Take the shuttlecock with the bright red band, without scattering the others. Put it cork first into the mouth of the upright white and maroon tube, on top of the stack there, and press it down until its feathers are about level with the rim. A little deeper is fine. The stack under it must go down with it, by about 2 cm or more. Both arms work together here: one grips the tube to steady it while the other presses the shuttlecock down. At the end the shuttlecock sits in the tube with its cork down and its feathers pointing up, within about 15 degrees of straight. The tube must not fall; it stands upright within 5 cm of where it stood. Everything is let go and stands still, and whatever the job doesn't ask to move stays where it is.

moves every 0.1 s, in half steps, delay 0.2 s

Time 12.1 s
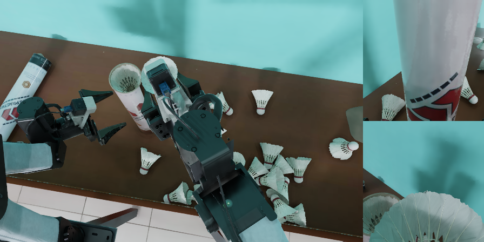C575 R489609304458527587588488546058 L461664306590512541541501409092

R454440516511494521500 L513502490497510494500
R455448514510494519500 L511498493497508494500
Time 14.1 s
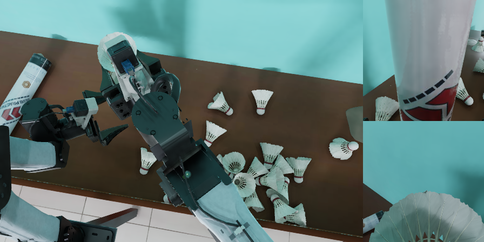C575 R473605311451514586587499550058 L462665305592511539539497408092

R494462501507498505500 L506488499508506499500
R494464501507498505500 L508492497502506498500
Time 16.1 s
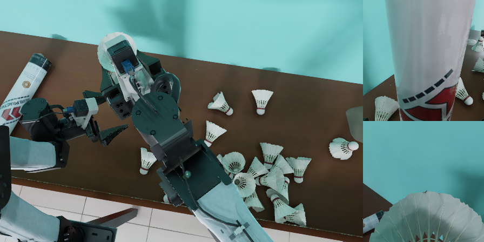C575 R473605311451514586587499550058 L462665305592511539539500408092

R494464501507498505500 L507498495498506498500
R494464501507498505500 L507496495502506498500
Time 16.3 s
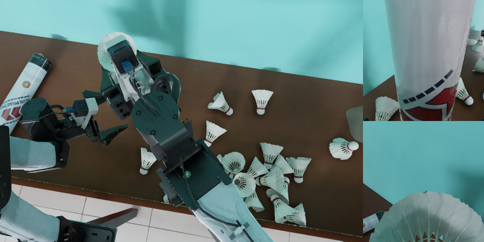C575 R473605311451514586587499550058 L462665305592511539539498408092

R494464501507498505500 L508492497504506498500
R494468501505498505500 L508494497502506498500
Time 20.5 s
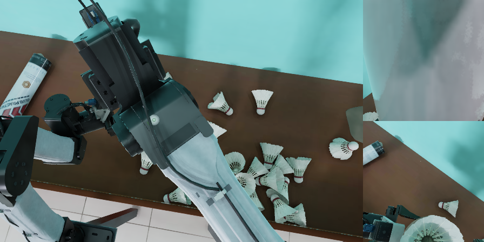C575 R472611310466571561586498550072 L474666309593510536537498407067

R497502508494500501491
R502506502496500500491
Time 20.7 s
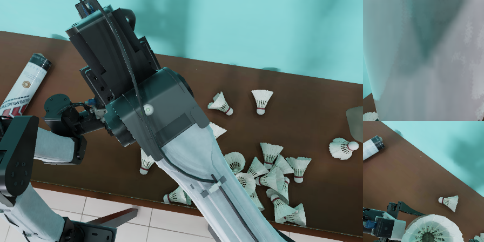C575 R471610311467573559586498550065 L474666309593510536537498407067

R504508501496500500491
R504508501496500500491
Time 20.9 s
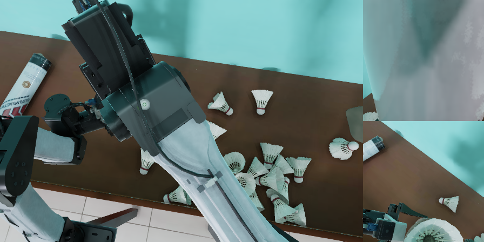C575 R471609311467573559586498551058 L474666309593510536537498407067

R504508501496500500491
R504508501496500500491
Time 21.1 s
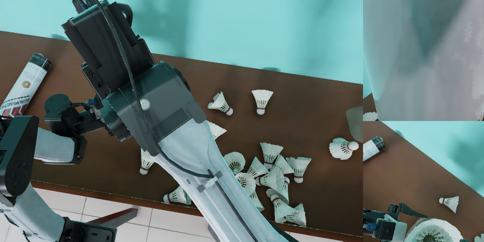C575 R471609311467573559586499551051 L474666309593510536537498407067

R504508501496500500491
R504508501496500500491
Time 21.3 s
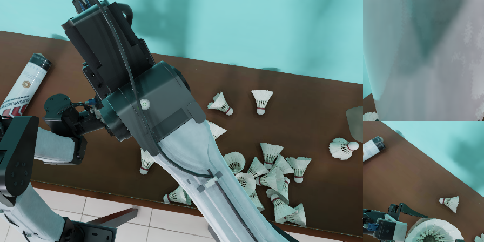C575 R471609311466574559586499551044 L474666309593510536537498407067

R506508501496500499491
R504506501498500498491
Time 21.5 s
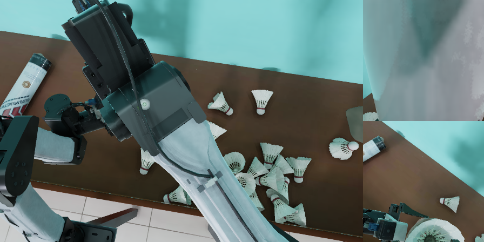C575 R471610311466574558586499551037 L474666309593510536537498407067

R502504502500500500491
R500500502500500500491
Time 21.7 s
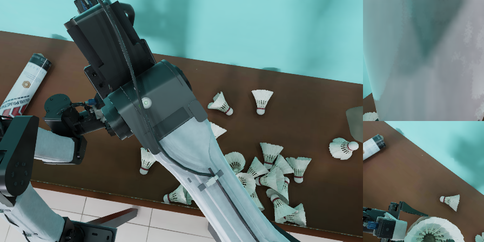C575 R471610311467575558586499551030 L474666309593510536537498407067

R500502502500500500491
R500500502500500500491
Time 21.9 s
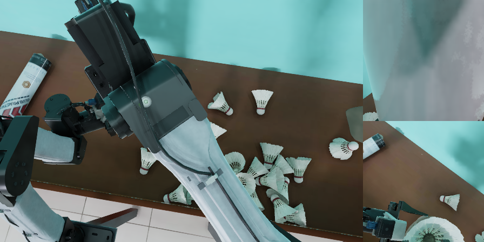C575 R471610311467575558586499551023 L474666309593510536537498407067

R500502502500500500491
R500500502500500500492
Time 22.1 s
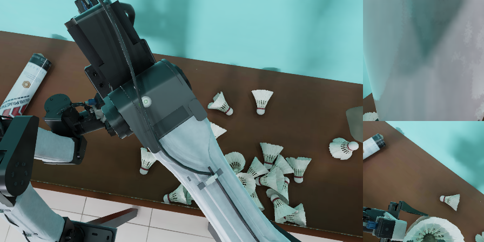C575 R471610311467575558586499551016 L474666309593510536537498407067

R502500502500500500494
R502500502500500500495
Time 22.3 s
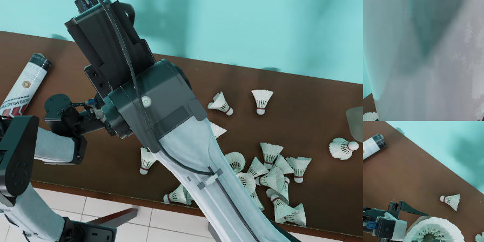C575 R471610311466575558586500551009 L474666309593510536537498407067

R502502502500500500495
hold
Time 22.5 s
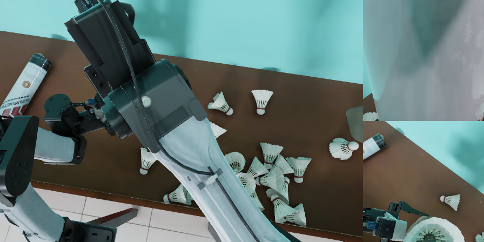C575 R471610311466575557586500551002 L474666309593510536537498407067

hold
hold
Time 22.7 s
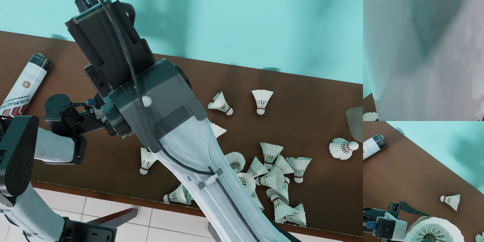C575 R471610311466575557586500551000 L474666309593510536537498407067

R507514505
R513526508
R513546504
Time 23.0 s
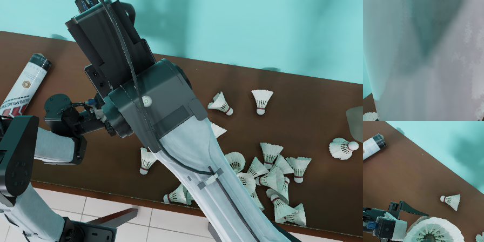C575 R471610312466574558586500551000 L474666309593510536537498407067

R510546497
R505536493
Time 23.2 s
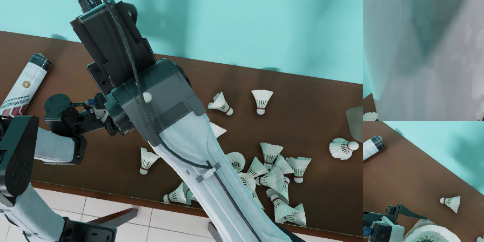C575 R472616314467575557587500550000 L474666309593510536537498407067

R503528494
R505520491
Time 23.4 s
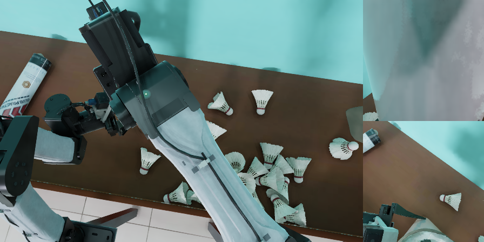C575 R471621315467575557587500550000 L474666309593510536537497407067

R505528491
R505532489
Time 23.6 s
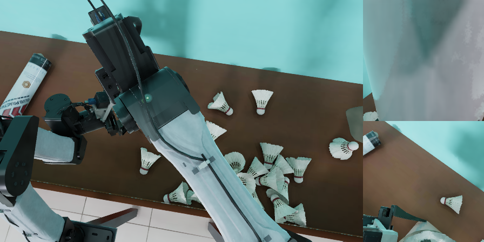C575 R471622315466574558587501550000 L474666309592511537537497407067

R507530489 L501500496
R506530487 L501500496
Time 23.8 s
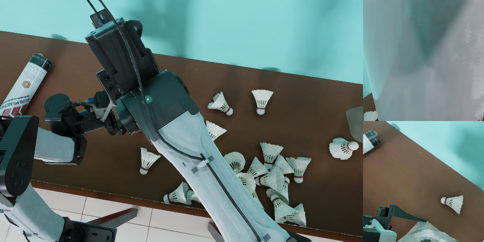C575 R471624315466574558587501550000 L474666310592511537538496408067

R507524489 L503500494
R507518489 L503500494
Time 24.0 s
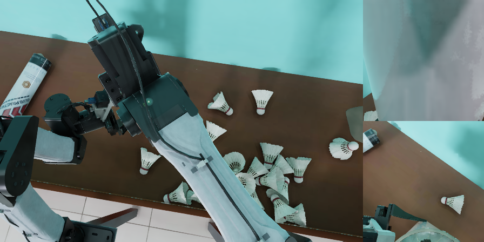C575 R471627315466575557587501550000 L473666310592511537538496408067

R505516489 L503500494
R505524489 L501500494
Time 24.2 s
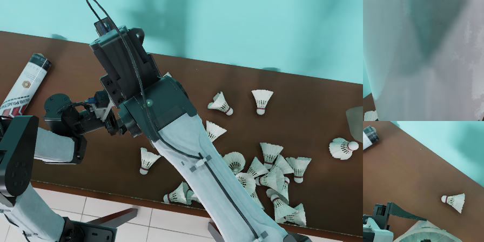C575 R471628315466574558587501550000 L473666310592511538538496408067

R507524489 L503500494
R507526489 L503500494
